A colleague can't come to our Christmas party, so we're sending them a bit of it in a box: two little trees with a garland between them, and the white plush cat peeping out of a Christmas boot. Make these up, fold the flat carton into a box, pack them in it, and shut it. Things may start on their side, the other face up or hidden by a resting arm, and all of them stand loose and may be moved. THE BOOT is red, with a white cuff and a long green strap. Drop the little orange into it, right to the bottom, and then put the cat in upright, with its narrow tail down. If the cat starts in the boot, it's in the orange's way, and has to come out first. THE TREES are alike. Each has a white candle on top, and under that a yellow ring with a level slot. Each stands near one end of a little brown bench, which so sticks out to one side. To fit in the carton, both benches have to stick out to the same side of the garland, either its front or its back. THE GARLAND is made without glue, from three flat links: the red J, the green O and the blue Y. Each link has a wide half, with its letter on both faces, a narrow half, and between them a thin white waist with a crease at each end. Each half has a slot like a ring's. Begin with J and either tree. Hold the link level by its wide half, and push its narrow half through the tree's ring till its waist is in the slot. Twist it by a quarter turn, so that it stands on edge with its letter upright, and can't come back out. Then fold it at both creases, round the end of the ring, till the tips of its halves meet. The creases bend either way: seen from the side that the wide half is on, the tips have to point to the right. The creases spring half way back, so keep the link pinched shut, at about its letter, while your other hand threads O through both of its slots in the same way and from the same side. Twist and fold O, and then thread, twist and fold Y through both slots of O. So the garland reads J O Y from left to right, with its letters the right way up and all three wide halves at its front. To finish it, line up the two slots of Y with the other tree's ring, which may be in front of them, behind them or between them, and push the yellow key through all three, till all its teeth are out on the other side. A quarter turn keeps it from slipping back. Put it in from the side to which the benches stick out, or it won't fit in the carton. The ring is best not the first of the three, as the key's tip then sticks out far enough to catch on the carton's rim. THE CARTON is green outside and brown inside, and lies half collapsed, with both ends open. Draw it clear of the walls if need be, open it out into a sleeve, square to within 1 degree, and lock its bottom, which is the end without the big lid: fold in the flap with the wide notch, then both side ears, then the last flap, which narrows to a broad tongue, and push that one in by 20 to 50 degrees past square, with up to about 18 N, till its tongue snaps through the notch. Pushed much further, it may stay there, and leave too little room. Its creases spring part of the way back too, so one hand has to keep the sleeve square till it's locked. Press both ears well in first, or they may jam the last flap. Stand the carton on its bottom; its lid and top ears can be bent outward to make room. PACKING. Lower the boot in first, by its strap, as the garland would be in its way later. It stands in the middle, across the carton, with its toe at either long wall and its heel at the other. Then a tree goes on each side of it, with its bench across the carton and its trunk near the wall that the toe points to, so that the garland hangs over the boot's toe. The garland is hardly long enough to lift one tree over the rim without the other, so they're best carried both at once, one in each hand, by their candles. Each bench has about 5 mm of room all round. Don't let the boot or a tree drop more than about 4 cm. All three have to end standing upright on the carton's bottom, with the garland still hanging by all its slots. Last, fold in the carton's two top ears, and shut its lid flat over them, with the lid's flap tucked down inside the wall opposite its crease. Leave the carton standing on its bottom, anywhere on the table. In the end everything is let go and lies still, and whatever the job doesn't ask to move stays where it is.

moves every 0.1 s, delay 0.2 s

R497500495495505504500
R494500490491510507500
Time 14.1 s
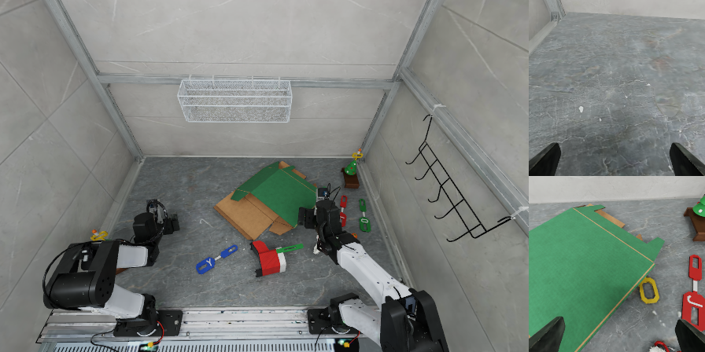C550 R555689362498555583600504499094 L406709366487547587599501515094

R493498486487514510500
R493495486486517512500
R496498483484520512500
R497503480483521512500
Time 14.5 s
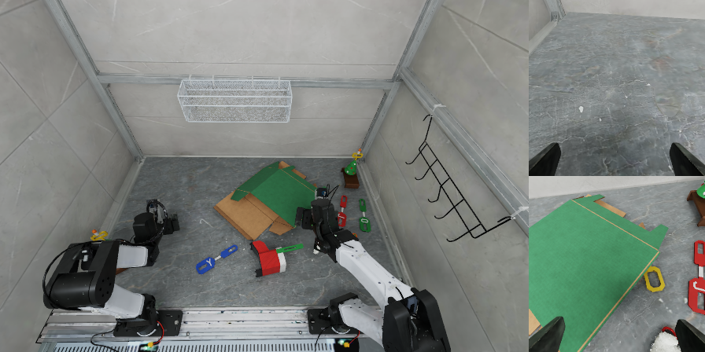C550 R551688359499563577599512491094 L406709366487547587599501515094

R497504478482521512500
R498504478482522512500
R498502478482522511500
R497502478482521511500
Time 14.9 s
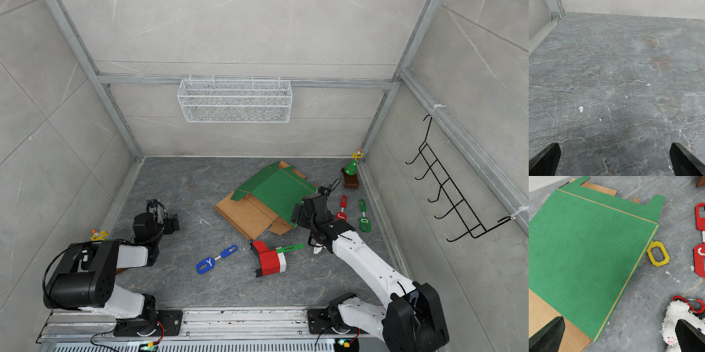C550 R548688355502575566594521472094 L406709366487547587599501515094

R497502477482520511500
R495502476482520512500
R493502475482519512500
R491501475482519513500
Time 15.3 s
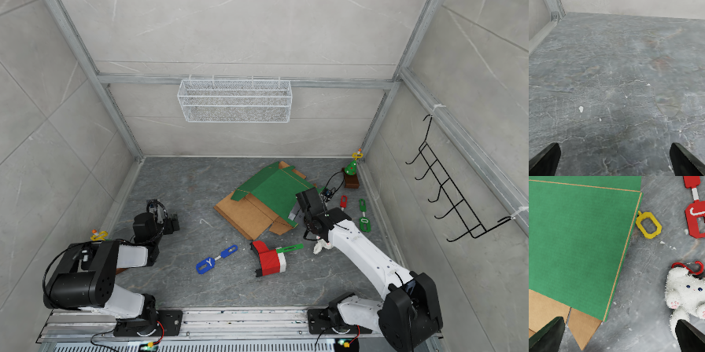C550 R547688350505585552584525451094 L406709366487547587599501515094

R490501475481518513489
R490500475481518513489
R490500474481518513486
R490500474481518512492
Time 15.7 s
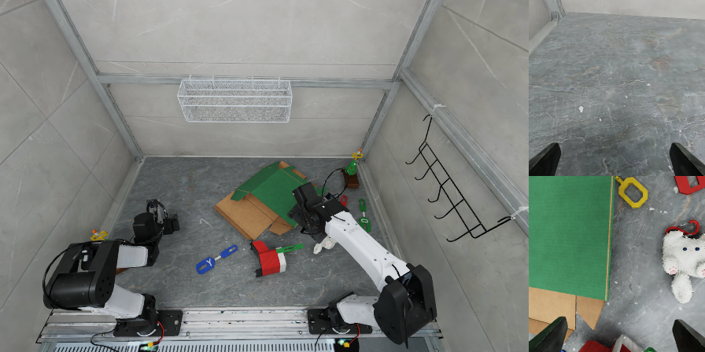C550 R544688346501593538570526434084 L406709366487547587599501515094

R490500474480518512488
R490500474480518512492
R490499474480518513488
R491499474480519513492
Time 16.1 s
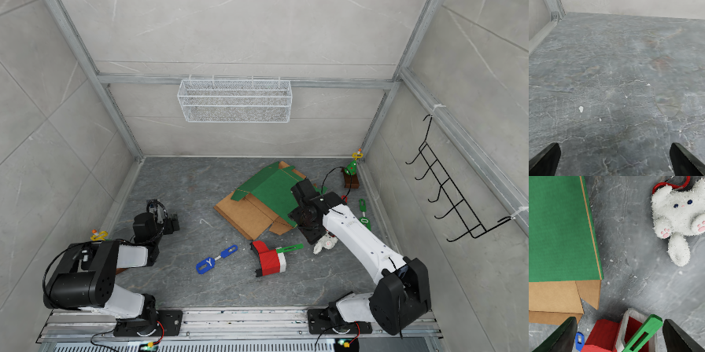C550 R540688340493597523556523420068 L406709366487547587599501515094

R491498476481518512488
R492498478483516510492
R493497480485513509500
R496496485488509506500
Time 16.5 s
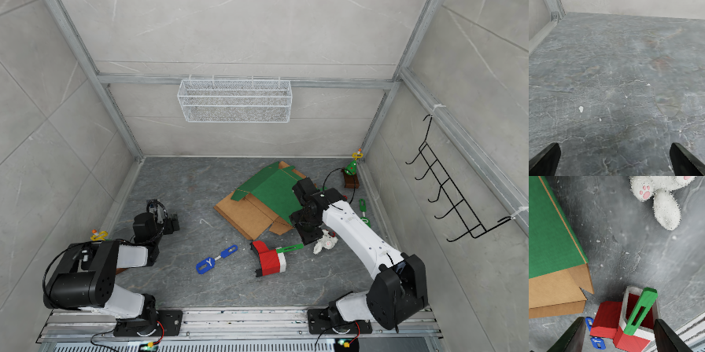C550 R537688335484598510539516409054 L406710366487547587599501515094

R496496486489508505492
R496497487489508505492
R496497486489509506500
R496497485488510506500
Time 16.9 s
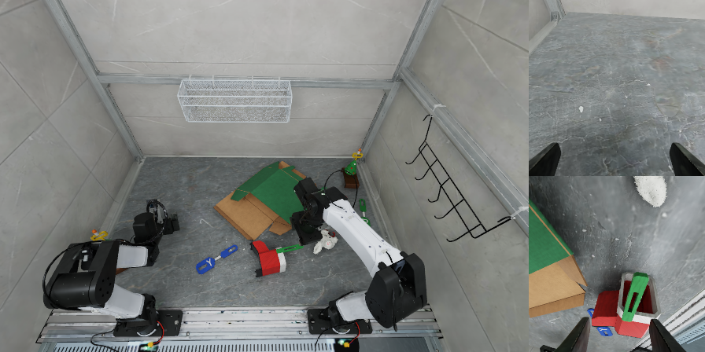C550 R536688333478597504530511405046 L406710366487547587599501515094

R497498487490507504500
R499498489492504502500
R501499491494503500500
R502499492494502499500
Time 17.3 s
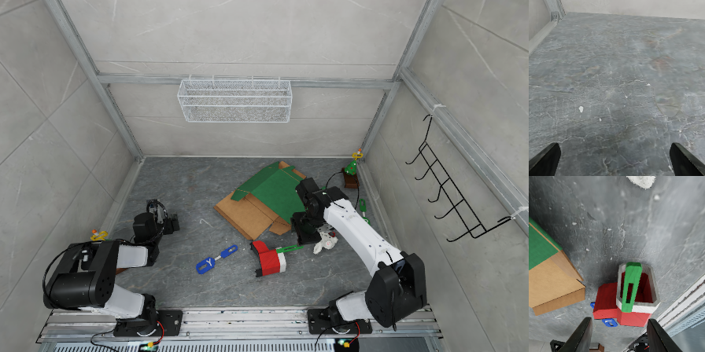C550 R534688331472596500523507403046 L406710366487547587599501515094

R503499492495502499500
R503499492495501499500
R503499493495501499500
R503499493495501499500
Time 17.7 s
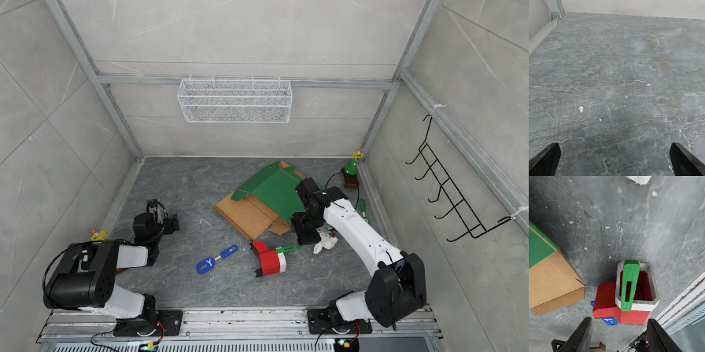C550 R534688331472596499522506403046 L406710366487547587599501515094

R503499493496501499500
R503499493496501499500
R502499493496501499500
R503499493496501499500
R503499493496501499500
R503499493496500499500
R502499493496500499500
R503499493496501499500
R503499493496501499500
R502499493496500499500
R502499493496500499500
R503499493496500499500
R503499493496500499500
R503499493496501499500
R503499493496501499500
R502499493496501499500
R502499493496500499500
R500508492496500499500
R497518492496500499500
R495525491496500499500
R494526492496500499500
R494520495
R495517497498500500495
R496514496498500500495
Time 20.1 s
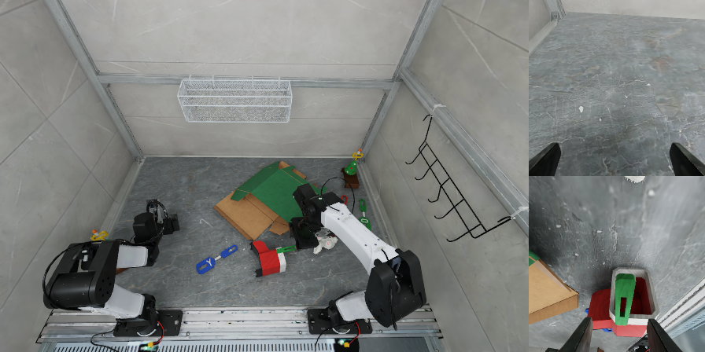C550 R533695330473596497523504403046 L406710366487547587599501515094

R496513495
R497511494497500499500
R497511494497500499494
R498512493496500499494
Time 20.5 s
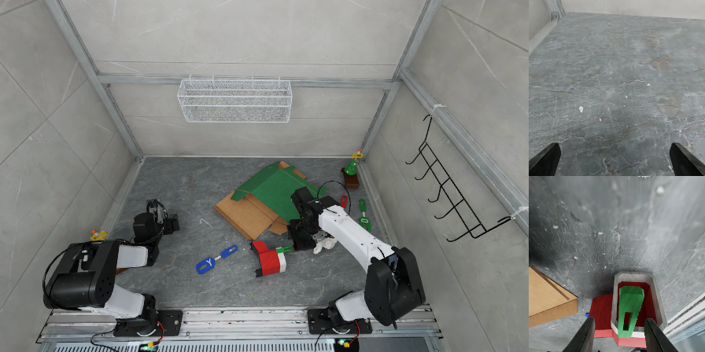C550 R532698330472596499523505403042 L406710366487547587599501515094

R498513493496501499500
R499511493496500498500
R500507493496500499488
R500504493497500499488
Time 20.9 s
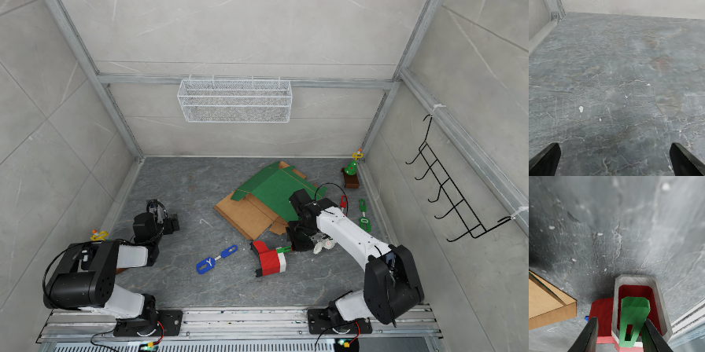C550 R531701330472596499522505403036 L406710366487547587599501515094

R501504493496500499493
R502504492496500498500
R502504492496500498500
R502504492496500498500
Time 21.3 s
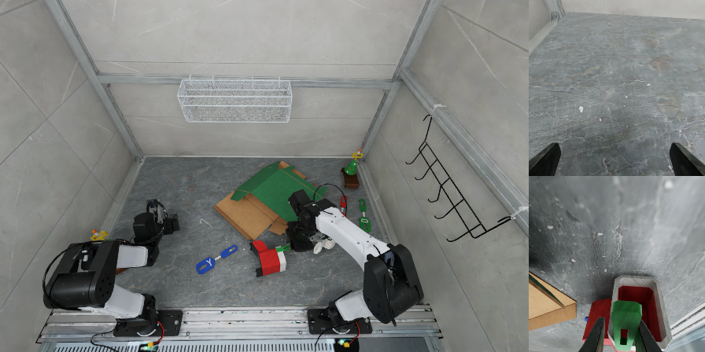C550 R531701330472596499522505403024 L406710366487547587599501515094

R502504492496500498488
R502504492496500498488
R502504492496500498493
R502504493496500498500
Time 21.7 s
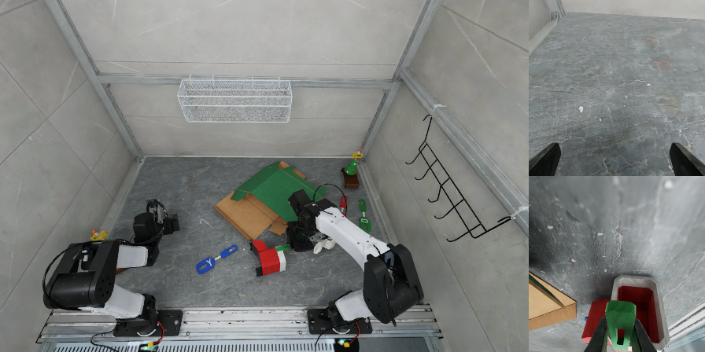C550 R531701330472596499522505403016 L406710366487547587599501515094

R502503493497500499500
R501503493497500499500
R502503493497499499484
R502503493497499498490
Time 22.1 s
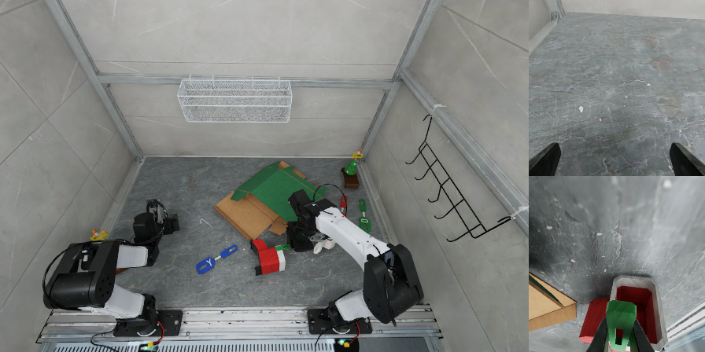C550 R531701330472596499522505402016 L406710366487547587599501515094

R502503493497499499490
R502503493497499499490
R502503493497499499490
R502503493497499498490
R502503493497499498490
R502503493497499498490
R501503493497499499490
R501503493497499499490
R501503493497499499490
R502503493497499499490
R502503493497499499490
R501489493497499499490
R501474493497499499490
R502459494498499498490
R502446500
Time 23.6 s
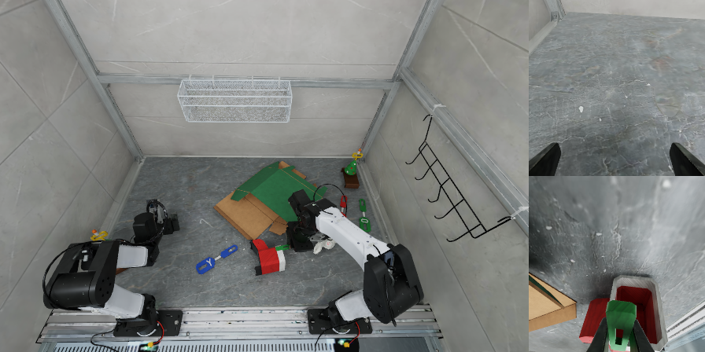C550 R531700329473596496522502402016 L406710366487547587599501515094

R506444504502499496490
R512446503502499493490
R519448506502498488490
R525451509503497484490
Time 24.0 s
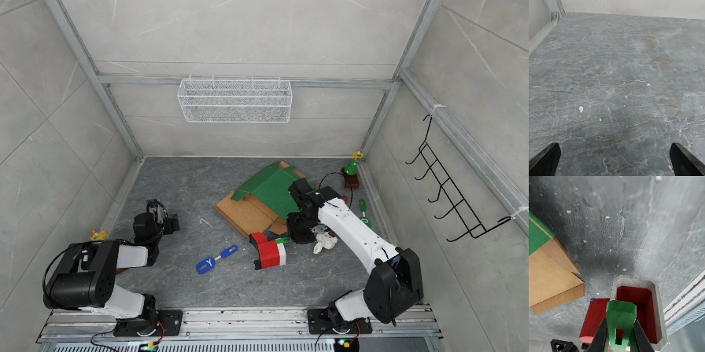C550 R530684332473596500522506403016 L406710366487547587599501515094

R529450513508497483490
R532450515514497483490
R530457513515497485490
R527466512514497487490
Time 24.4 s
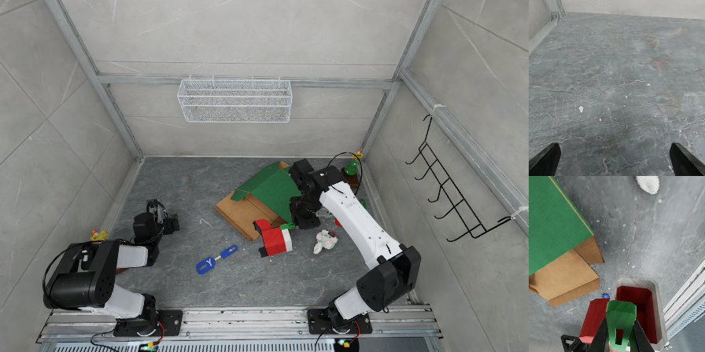C550 R534668338485599508525512404016 L406710366487547587599501515094

R524472512513497488490
R522473514514497490490
R525468524517497487490
R528464533519496484490
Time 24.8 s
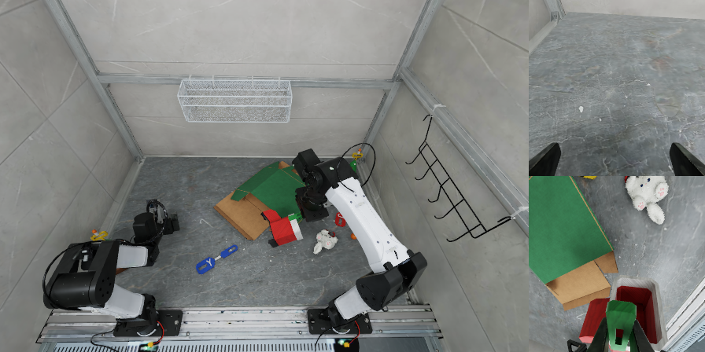C550 R540660341495598520529521407016 L406710366487547587599501515094

R531465540518496480490
R533471544516497477490
R529480535512498480490
R529484535509498479490
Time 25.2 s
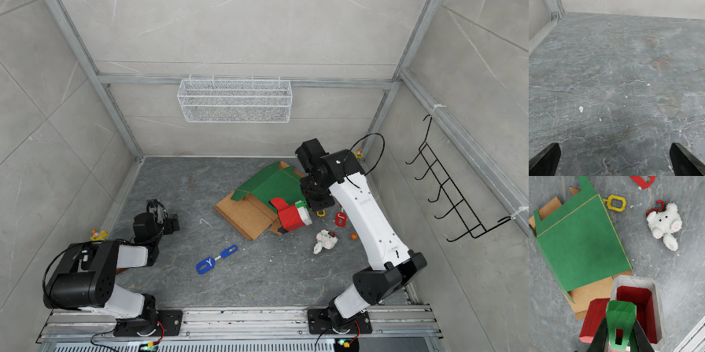C550 R545652351507594535536530412016 L406710366487547587599501515094

R529483538508499478490
R527482539509499480490
R529485540507500479490
R531486540507500478490
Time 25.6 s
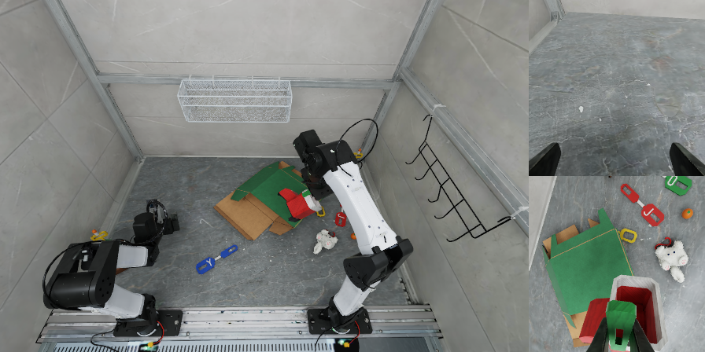C550 R550651361523589539543527414016 L406710366487547587599501515094

R529483539507500480490
R530484540507501479490
R530483542507501479490
R529482538507501480490
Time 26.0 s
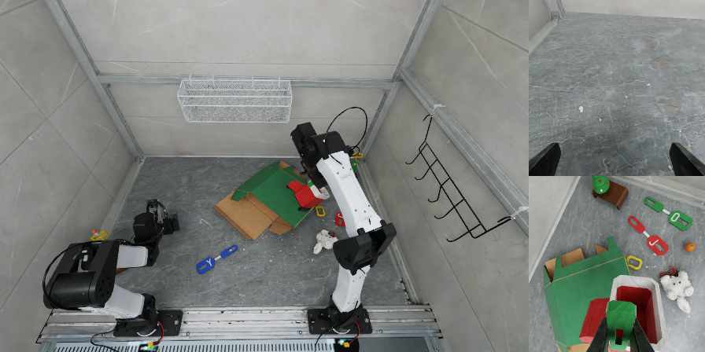C550 R556651373536584541547521414016 L406710366487547587599501515094

R531483539507501479490
R532482539507502478490
R530481537507502480490
R530481540509501479490
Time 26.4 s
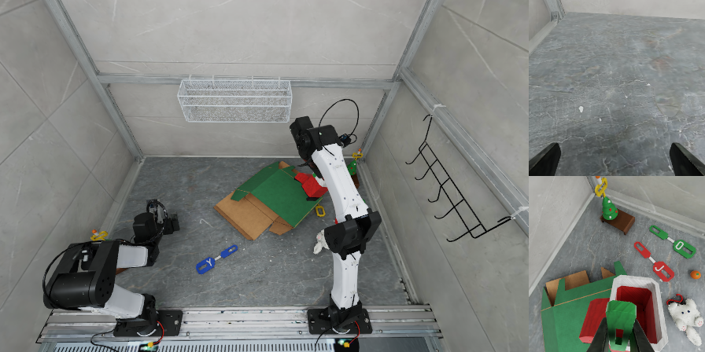C550 R561651385549576543551516415016 L406710366487547587599501515094

R531482538508501478490
R530481535509500480490
R529483540510501480490
R528486543511502480490
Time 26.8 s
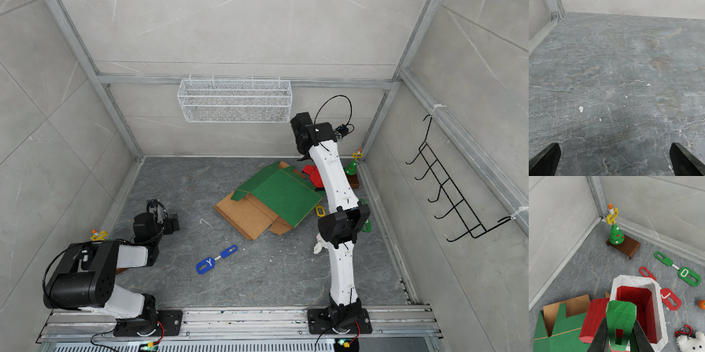C550 R566651396559566546554511416016 L406710366487547587599501515094

R523488537510502482490
R521495538509503483490
R520499537508504484490
R518495529508505486490
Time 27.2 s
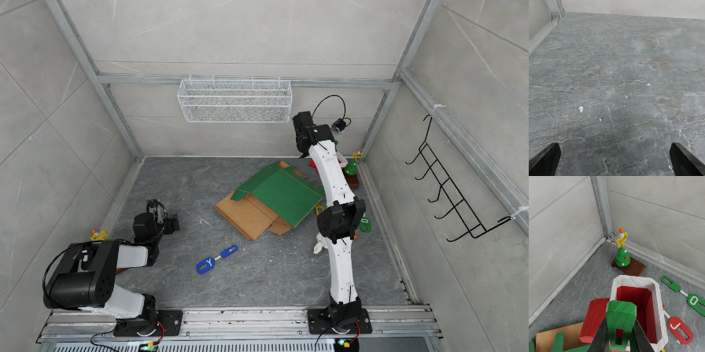C550 R570653406566556550556506418016 L406710366487547587599501515094

R516504528508505487490
R515506525510504487490
R514500521511504489490
R512498519513503490490
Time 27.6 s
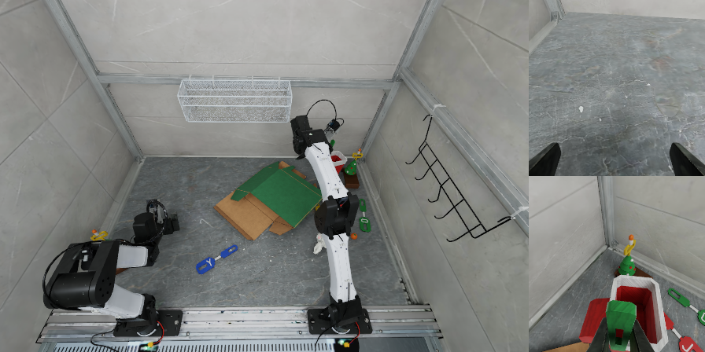C550 R572663415572550549557499418016 L406710366487547587599501515094

R511485519518503491490
R510490518517503491490
R510480513516503493490
R509472513517504494490
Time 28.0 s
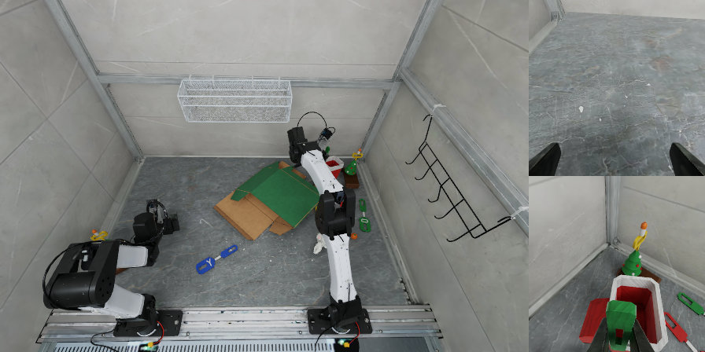C550 R572677420574546550558494419016 L406710366487547587599501515094

R509472511516504494490
R509476509514504494490
R509482507511504494490
R509481506511504495490
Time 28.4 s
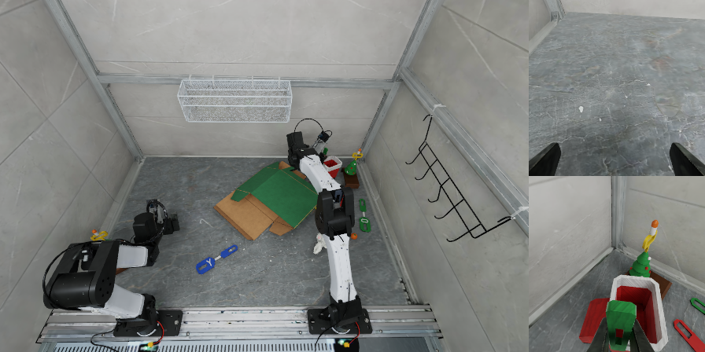C550 R572679423575540553559498419016 L406710366487547587599501515094

R509480506511505495490
R509484505510505495490
R509485505509504495490
R509490504508504495490
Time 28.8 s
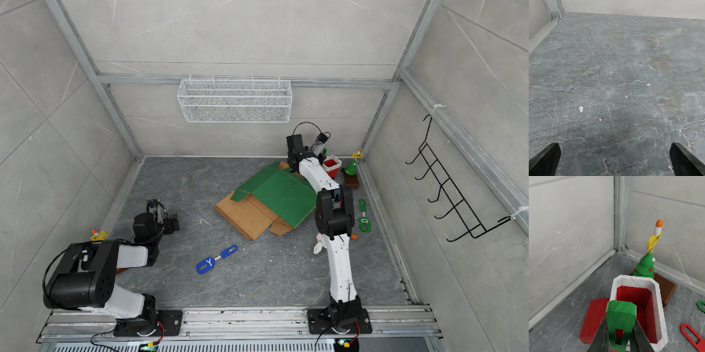C550 R572680425575537555559500419016 L406710366487547587599501515094

R508489503507504495490
R508485503507505496490
R509483503507505496490
R509483502507505497490
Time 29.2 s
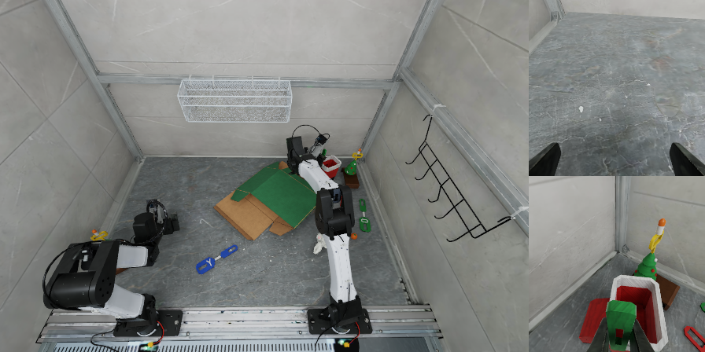C550 R572681425575535555559500419016 L406710366487547587599501515094

R508483502507505497490
R508484502507505497490
R508483502507505497490
R509484502507505497490
R509484503507504497490
R508484503507504497490
R508484502506504497490
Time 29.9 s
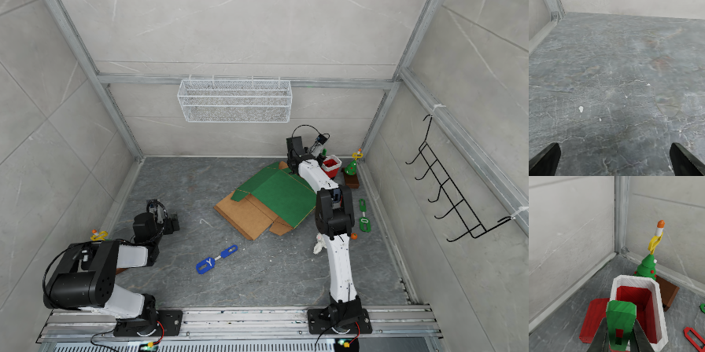C550 R572681425576535555559500419016 L406710366487547587599501515094

R508485501506505497490
R508486501505505497490
R508486501505505497490
R509486501505505497490
R509484501506505497490
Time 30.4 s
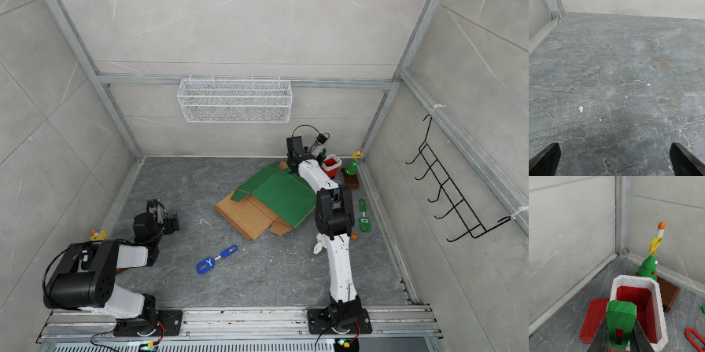C550 R572681426576534555559500419016 L406710366487547587599501515094

R509483501506505497490
R508483501506504497490
R508483501506504497490
R508483501506505498490
R508483501506505498490
R509483501506505498490
R509483501506504498490
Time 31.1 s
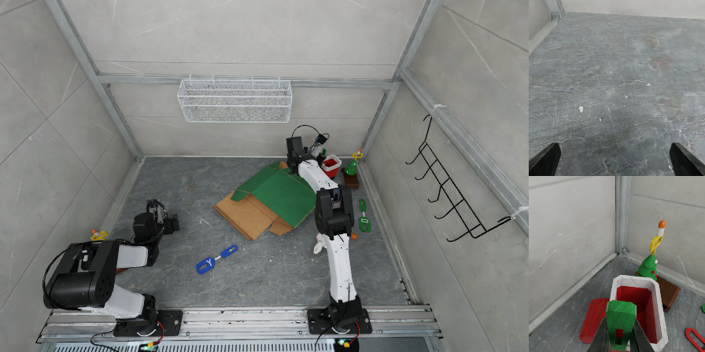C550 R572681425576535555559499419016 L406710366487547587599501515094

R508483502507504498490
R508483502507504498490
R507482502507504498490
R507484502507504498490
R507485501508504498490
R507490501507503498490
R506495501506502498490
R506496501505502498490
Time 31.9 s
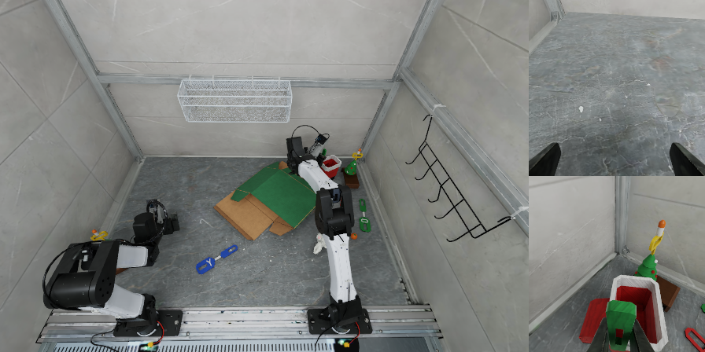C550 R572683425576535555559499419016 L406710366487547587599501515094

R505494502506501498490
R505493503506501499490
R505493503506501499490
R504494502504500499490
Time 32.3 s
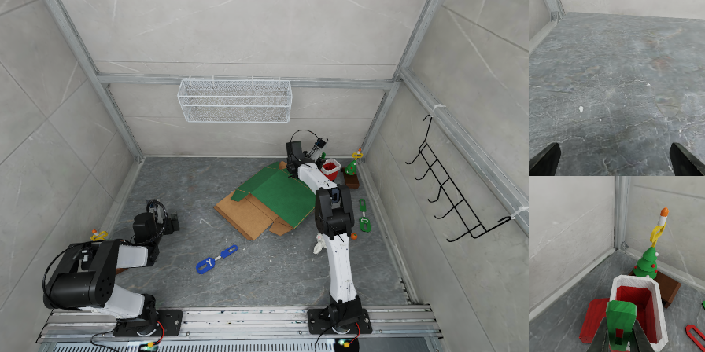C550 R572687425576534555559498419016 L406710366487547587599501515094

R503496502
R503499501501499499490
R503501501
R503502501
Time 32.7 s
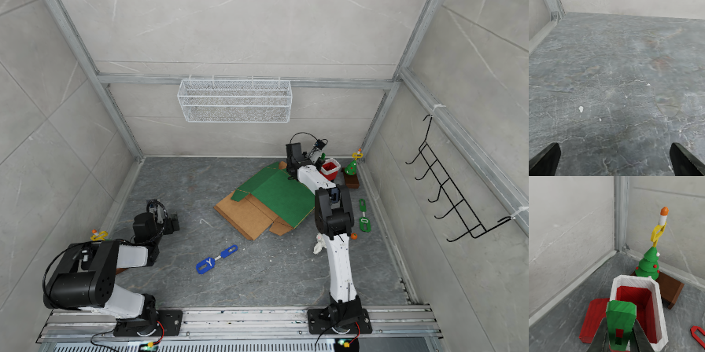C550 R572687425577532556559500419016 L406710366487547587599501515094

R503501501
R503501500
R503501500499498501514
R503501500499498501506
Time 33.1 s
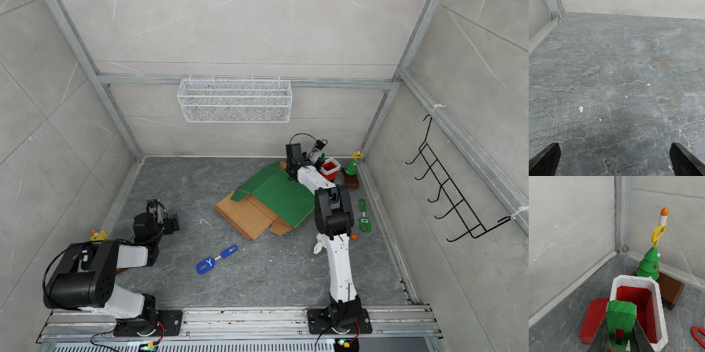C550 R572687425577531556559500419016 L406710366487547587599501515094

R503501500498498501505
R503494502
R504490502
R504489502
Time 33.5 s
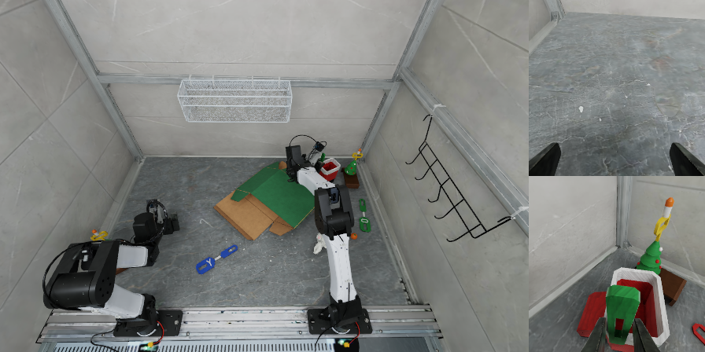C550 R572690425575534557561498421022 L406710366487547587599501515094

R504489502
R504489502503501499522
R504488502503501499522
R505488502503501499512
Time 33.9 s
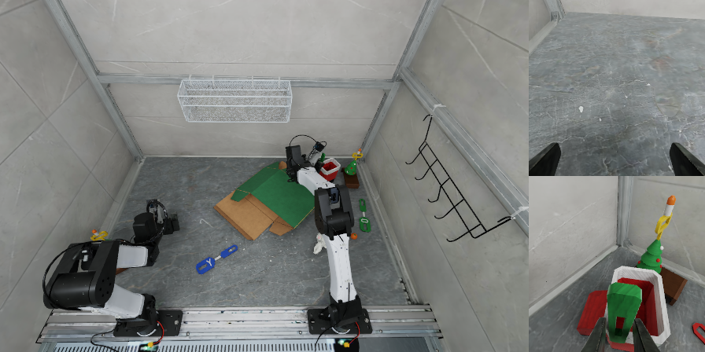C550 R572691425575534557561498421032 L406710366487547587599501515094

R505488502503501500500
R505489502503501500500
R505488502503501500500
R504488502503501500500
R504488502503501500500
R504489502503501500500
R505488502503501500500
R505488502503501500500
R505488502503501500500
R504488502503501500500
R504488502503501500500
R504489502503501500500
R504489502503501500500
R504488502503501500500
R504488502503501500500
R504489502503501500500
R504488502503501500500
R504488502503501500500
R504489502503501500500
R504488502503501500500
R504489502503501500500
R504489502503501500500
R504489502503501500500
R504488502503501500500
R504489502503501500500
R504489502503501500500
R504489502503501500500
R504489502503501500500
R492484494503501500500
R480480485503501500500
R480480485503501500500
R482479477502498500500
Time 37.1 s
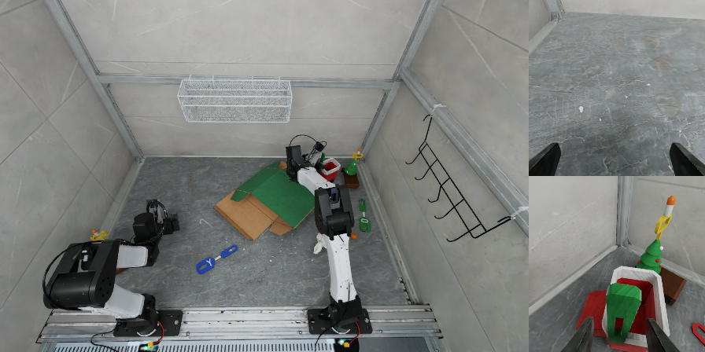C550 R571691424575535556561497421043 L406710366487547587599501515094

R487483471500495500500
R504490464497489500500
R513493466497483502500
R518495470496477504505
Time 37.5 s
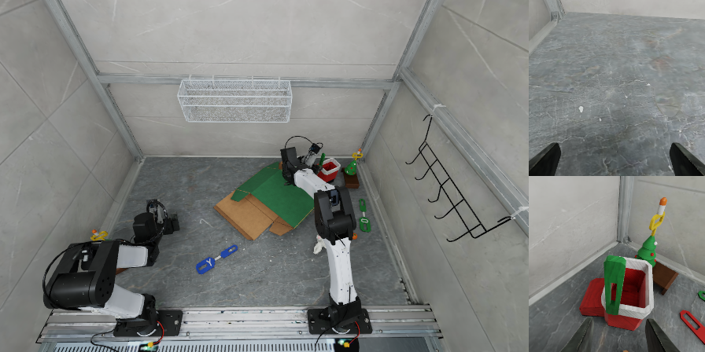C550 R567688415572536559565494424043 L406710366487547587599501515094

R521493476497474505505
R519493480497472505505
R515496480496470505500
R511498479495469505500
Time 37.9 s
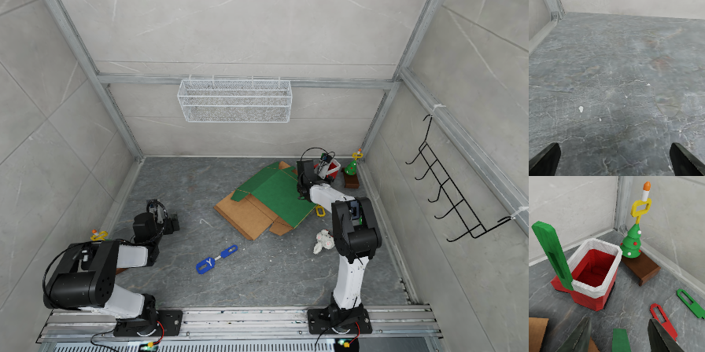C550 R577689401559545567578491438049 L406710366487547587599501515094

R510500478495468505500
R509501476495468504505
R508502475494467504505
R503503478495469503505
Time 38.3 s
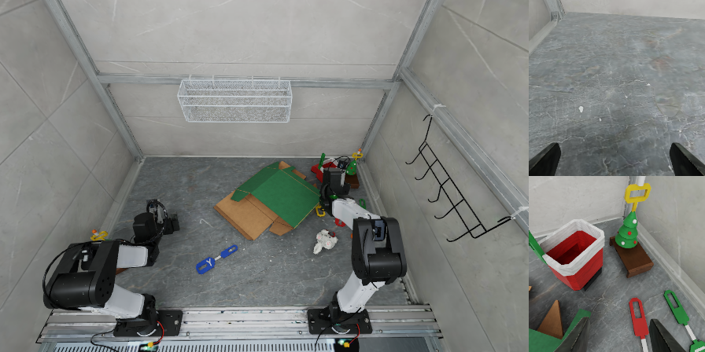C550 R586690391539554575591491459052 L406710366487547587599501515094

R499504480495472503500
R495508480494474503500
R495511478493475503500
R499514471493475503500
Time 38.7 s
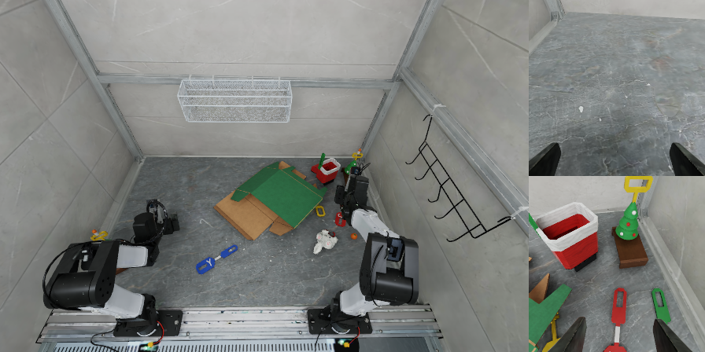C550 R593690384521558579598492480057 L406710366487547587599501515094

R501515464492474504500
R497514468494477504500
R494515467494477504500
R491518464495477504500
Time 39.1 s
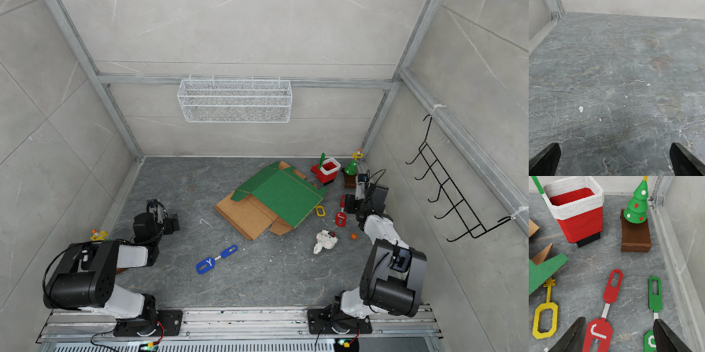C550 R600693374507564576600493496057 L406710366487547587599501515094

R489517468495480504500
R490518464496483504500
R488518464497483503500
R487518463498484504500
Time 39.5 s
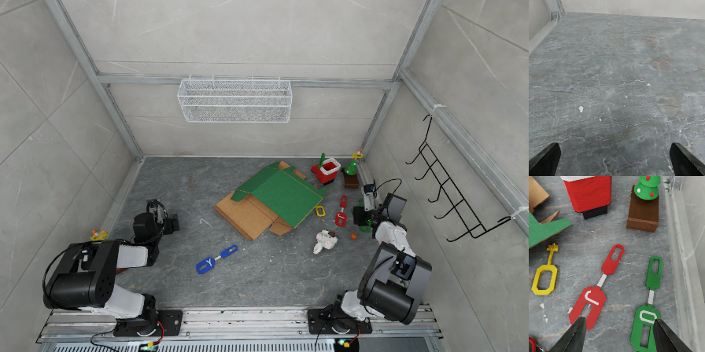C550 R602697365496569573599495511057 L406710366487547587599501515094

R489517466498486504500
R487514472499487504500
R486512476500488504500
R486510480500490504500
